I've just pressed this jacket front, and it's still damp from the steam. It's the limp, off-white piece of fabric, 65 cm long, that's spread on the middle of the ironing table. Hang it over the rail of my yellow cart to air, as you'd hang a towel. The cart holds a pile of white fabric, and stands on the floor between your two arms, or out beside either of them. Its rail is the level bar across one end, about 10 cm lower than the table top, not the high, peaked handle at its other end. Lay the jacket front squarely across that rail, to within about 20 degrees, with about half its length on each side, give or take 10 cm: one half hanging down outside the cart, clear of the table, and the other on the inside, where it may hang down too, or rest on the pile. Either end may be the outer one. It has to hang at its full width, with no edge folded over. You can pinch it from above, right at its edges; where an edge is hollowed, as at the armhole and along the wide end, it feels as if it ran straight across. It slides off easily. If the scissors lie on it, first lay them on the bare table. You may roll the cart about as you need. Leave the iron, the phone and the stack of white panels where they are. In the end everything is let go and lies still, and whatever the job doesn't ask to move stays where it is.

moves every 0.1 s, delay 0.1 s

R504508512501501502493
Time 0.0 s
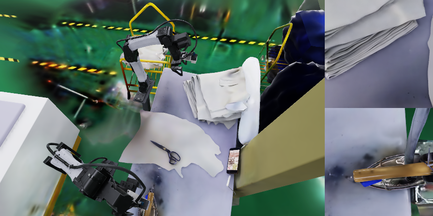C560 R473707261547587487469502405092 L534710439544588482466498406092

R508517524502502504493
R510524531502504506500
R506516520501507504500
R505514518500509503494
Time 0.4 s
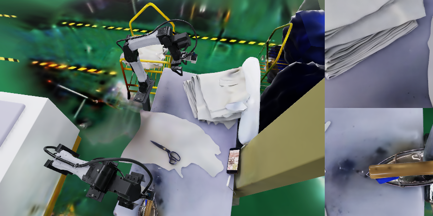C560 R476714271541591492472504404085 L534710439544588482466498406092

R508516521500509504494
R510521527501508505500
R508516517501508504500
R509520517501509505493
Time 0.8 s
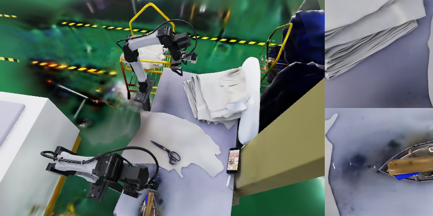C560 R479720280536593492468504405080 L534710439544588482466498406092

R511521522500508505493
R513525528501508506500
R510520519500508504500
R510520518501508504494
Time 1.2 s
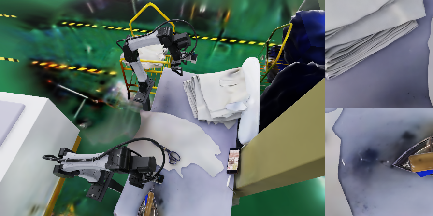C560 R482727289529595492464503407074 L534710439544588482466498406092

R511520522501508504494
R513525529501507506500
R510521521500506505500
R510520520500507504493
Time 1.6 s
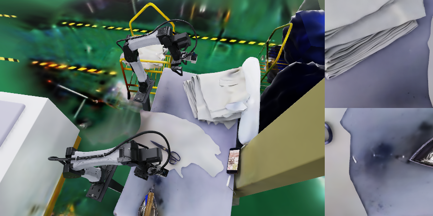C560 R486733298522597494461503408068 L534710439544588482466498406092

R511520523501507504493
R513524529501507505500
R511519522501506504500
R513516523501506503494
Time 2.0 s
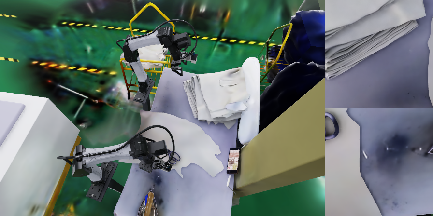C560 R488741306514599493457500410062 L534710439544588482466498406092

R515515527502506502494
R518519534503505503500
R515514527503505502500
R515513528504505502493
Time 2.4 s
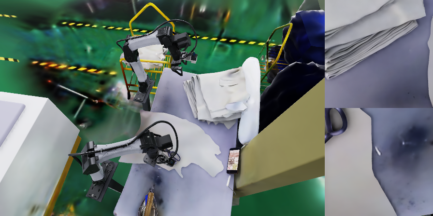C560 R491749314507599493453498412056 L534710439544588482466498406092

R516513531504505502493
R517517536504505503500
R514515530504505503500
R513512526504505502493
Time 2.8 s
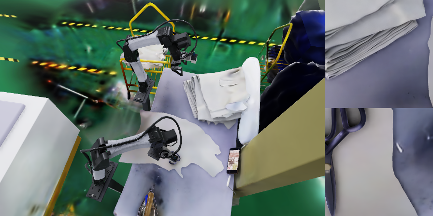C560 R495755323502600495450497413050 L534710439544588482466498406092

R513508523504504501493
R511508522504503501500
R509508520503503501500
R508507517503502501500
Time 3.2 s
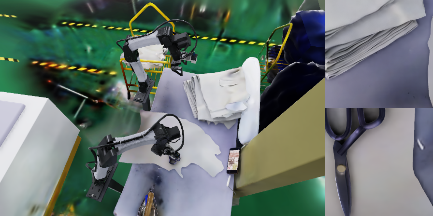C560 R497758328499600497447497415044 L534710439544588482466498406092

R508504515502502500500
R507504513
R507503512502501500500
R507504512
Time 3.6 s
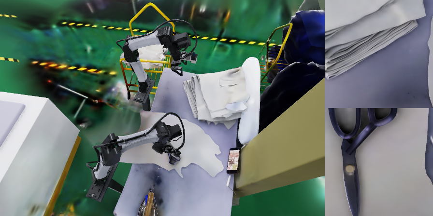C560 R499760332498600498446497416044 L534710439544588482466498406092

R507504512502501501500
R505503510
R505501508
R504499505
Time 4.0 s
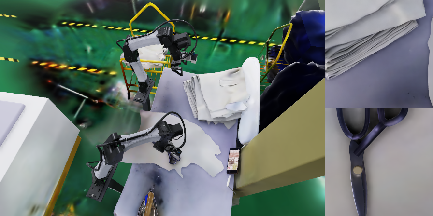C560 R500761334497600499446498416044 L534710439544588482466498406092

R504499505
R503499504
R503499504
R502500503
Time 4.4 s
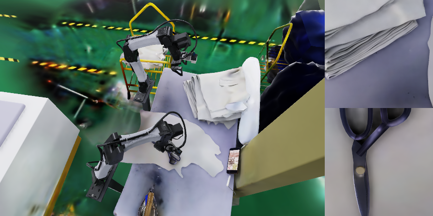C560 R501761334498600500445499416044 L534710439544588482466498406092

R501500502
hold
hold
hold
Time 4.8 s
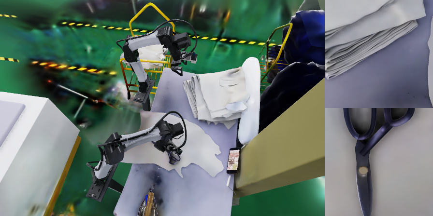C560 R501761335498600500445499416044 L534710439544588482466498406092

hold
R504515503
R508529505
R506529504
R501533502
R501532502
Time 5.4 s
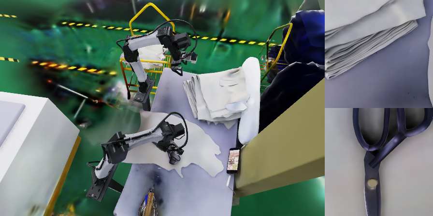C560 R504768337499600501445500416044 L534710439544588482466498406092

R502532502
R498525499
R497522498
R498519498
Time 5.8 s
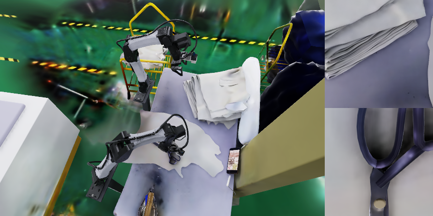C560 R506775338499600501446500416044 L534710439544588482466498406092

R497520498
R496520497
R495516497
R495514497
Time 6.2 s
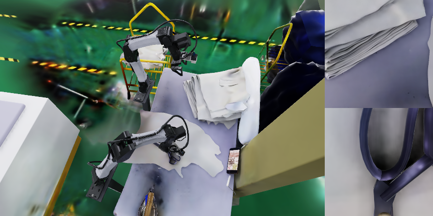C560 R507779338499600501446500416044 L534710439544588482466498406092

R495514497
R495516497
R494518496
R493515496
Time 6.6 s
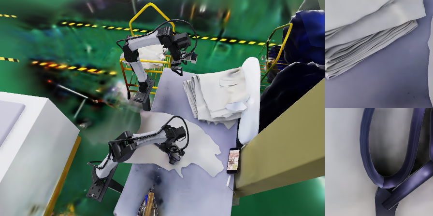C560 R507781338499600501446500416044 L534710439544588482466498406092

R493511496
R494508497500500501460
R495507497500500501460
R494506496499500501480
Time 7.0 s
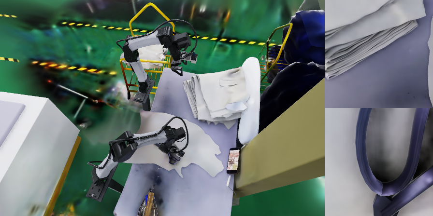C560 R506783338498600501446500416000 L534710439544588482466498406092

R497502498
R497502498
R497502498
R497502498
R497502498
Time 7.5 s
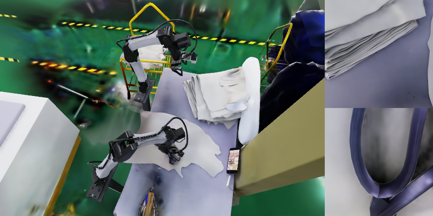C560 R506783338499600501446500416000 L534710439544588482466498406092

R497502498
R497502498
R497502498
R497502498
R497502498
R497502498
R496500497499500502540
R495499496498500502540
R496499497499500502528
R499498499500500501505
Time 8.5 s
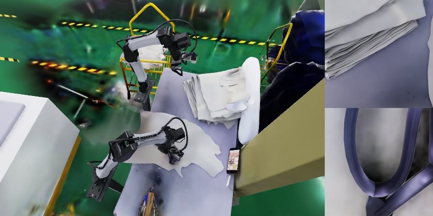C560 R505783338498600500446499416041 L534710439544588482466498406092

R499498499
hold
R500498499
R500498499
R500501499
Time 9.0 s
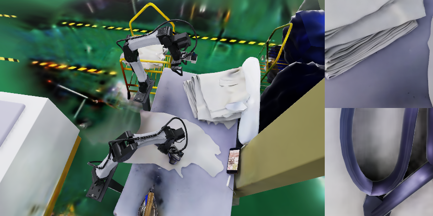C560 R505783337497600500446498416043 L534710439544588482466498406092

R500504500
R499507500
R499509499
R501507500
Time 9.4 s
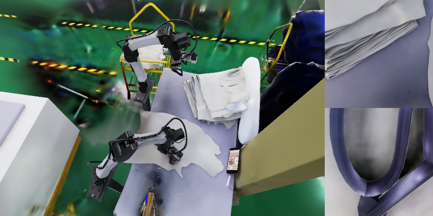C560 R504785337496600500446498416043 L534710439544588482466498406092

R501505500
R501504500500500499460
R501504500500500499460
R500503499499500500479
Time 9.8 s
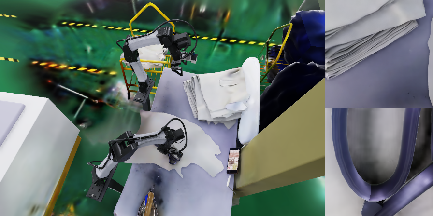C560 R504785337497600500445498416022 L534710439544588482466498406092

R500503498499500500478
R500503498499500500478
R500503499
R500502499
R500502499
R500502498
R500502498
R500502499
R500502499
R500502499
R500488498
R500474498
R506467489
R516461482501500496490
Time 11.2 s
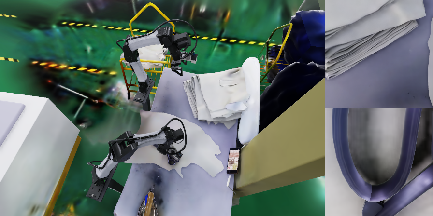C560 R501784336491600497446493416022 L534710439544588482466498406092

R528464474503500493490
R531467464503500492490
R531470460503499492490
R529471461503498492490
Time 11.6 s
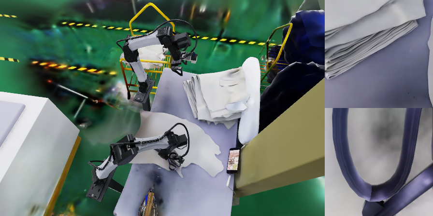C560 R506782325490600498443493418022 L534710439544588482466498406092

R529471462503497492490
R529472462502497492490
R525473474502497492490
R524476473502497493490
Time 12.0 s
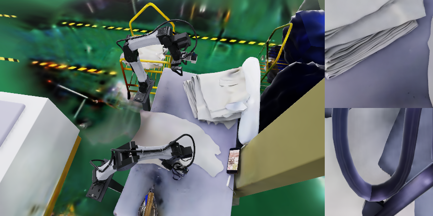C560 R511780312492600499443495418022 L534710439544588482466498406092

R524478469502497494490
R527480462502498494490
R522481470501498494490
R522481471501498495490
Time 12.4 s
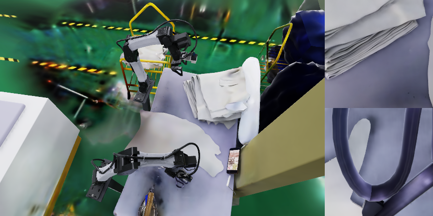C560 R515780301493600500442496419022 L534710439544588482466498406092

R523480469501497495490
R527481463501497494490
R522481469501498493490
R522481468501499494490
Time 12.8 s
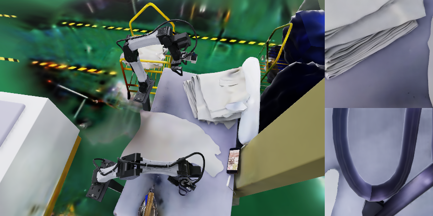C560 R518780290492600500442495418022 L534710439544588482466498406092

R524480467501498494490
R527481462501498493490
R521481469501498493490
R519484470500498494490
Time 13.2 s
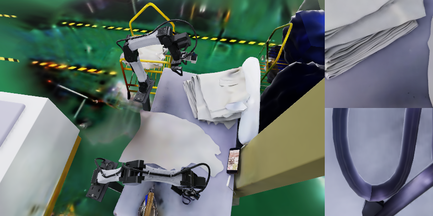C560 R523781280492600501442496419022 L534710439544588482466498406092

R520485473500498494490
R521486476500498494490
R515492480500498494490
R512494486500498494490
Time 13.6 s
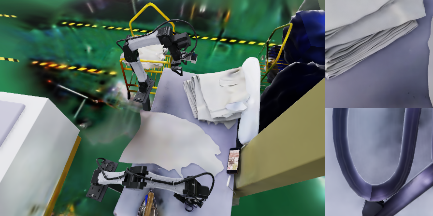C560 R525783273491600501442496419022 L534710439544588482466498406092

R510495492500498494490
R507498496500499496490
R504499496
R504498496500499497490
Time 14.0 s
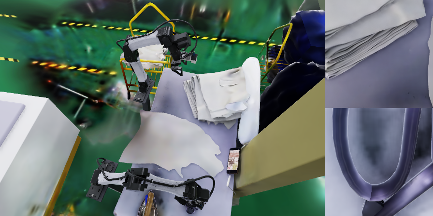C560 R526785272494600501443497418022 L534710439544588482466498406092

R504497496500499497490
R503498497
R502501497
R502501497
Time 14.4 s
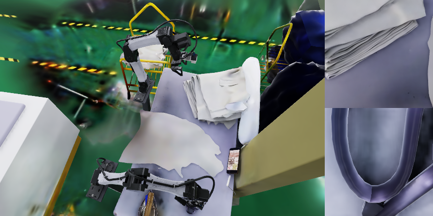C560 R527786272495600501443497418022 L534710439544588482466498406092

R502501497
R502501497
R502501497501500498522
R502501497501500498522
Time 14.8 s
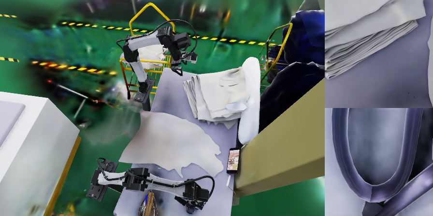C560 R527786272496600500443498418025 L534710439544588482466498406092

R501500497501499499518
R500500500500500500500
R500500500
R500499500
R500498499
R500497500
R500496500
R500495500
R500494500
R500495501
R499482501 L499503515500492501500
R498469501 L498506529500484502500
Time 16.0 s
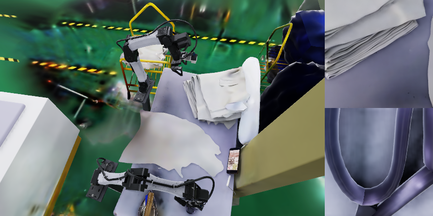C560 R526786271494600499443496418043 L534710440544588483467498406092

R498456503 L497509541499477503500
R506446504500500494500 L496508544499474503500
R504442510499500492500 L496506542499475502495
R502438516499500491500 L496505539500477502495
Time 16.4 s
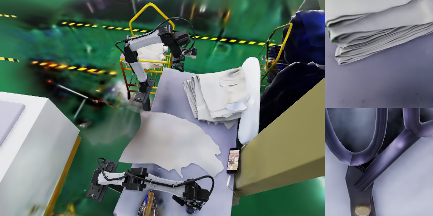C560 R522779271488599500443493418043 L534713453543590493491497400090

R501439518500500491500 L496505531500481501500
R501434521500501489500 L497505530500482501500
R500432521500501489500 L497506531500481501500
R497434521500502490500 L498504531500481501500
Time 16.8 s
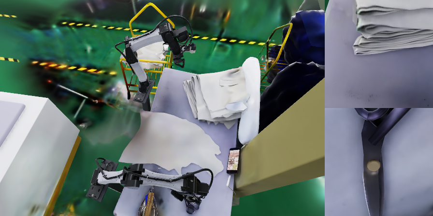C560 R519769277486599499444491418043 L533715463542591501510496401088

R498434523500501489500 L498506532500481502500
R496435524500501489500 L499507533500481502500
R494438522501501486500 L500508532500482503500
R496448515501502488500 L500506522500487502500
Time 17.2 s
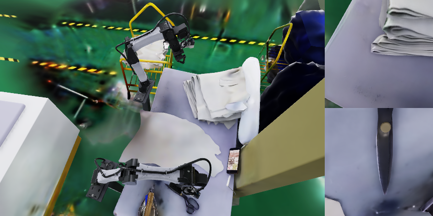C560 R518758284491600498444493417043 L532717472539592509529497404088

R496462508501502491500 L501504512500492501500
R497475504501502494500 L501501506500496500500
R497480503501501496500 L501501505500497500500
R497479503501501496500 L501501505
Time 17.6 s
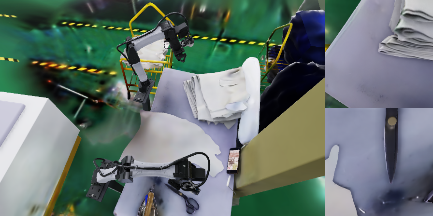C560 R517753286494600498443495418043 L532717474538592510533497406088

R498478503501501495500 L501501505
R499479503501500495500 L501501504
R500482503501500495500 L501500503
R501488502501500496500
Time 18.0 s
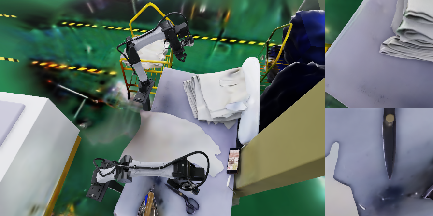C560 R516749286497600498442496418043 L532718475537592511535497406088

R502495502
R502499502
R501500502
R501501501
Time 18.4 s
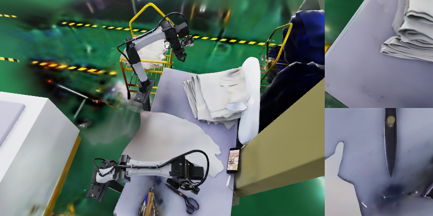C560 R517747286499600498442498418043 L532718475537592511535497406088

R500502501
R500502500
R500502500
R499502500
R500502500
R499502500
hold
hold
R499502500
R499502500
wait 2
R499502500
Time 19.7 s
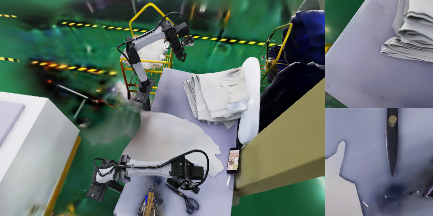C560 R517747286499600498442498418043 L533717476537592511535497406088

L496506513500492500500
L493512527499484501500
L492513524499485502500
L489520525498484505500
L489524529497481505500
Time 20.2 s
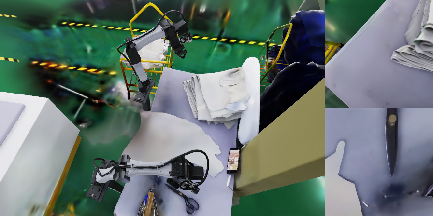C560 R517748286499600498442498418043 L532718484537591517549497413088

L490522523497484505500
L489523524496483505494
L488523528497481504494
L489522523497484504500
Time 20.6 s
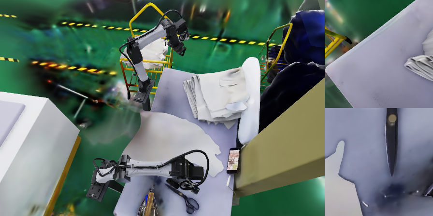C560 R517748286498600498442498418043 L529722494532592523565496424083

L488524524496483505500
L488524528496481505500
L490521523497484505500
L489523524497483505495
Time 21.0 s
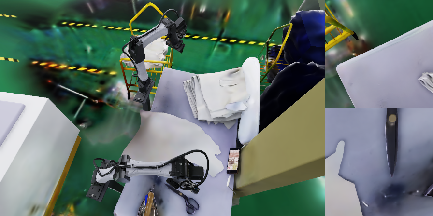C560 R517748286498600498442498418043 L527727504524594526578497437083

L488522528497480504495
L489519523497483504500
L488521524497482504500
L488519528498480502500
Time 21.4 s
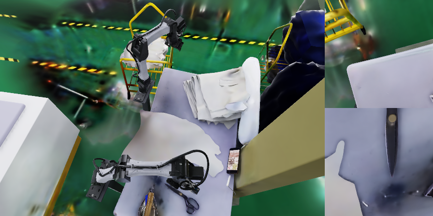C560 R517748286498600498442498418043 L525732512517595527588498452078

L489515523498483502500
L486516524498482502495
L484515527498480501495
L487511523499483501500
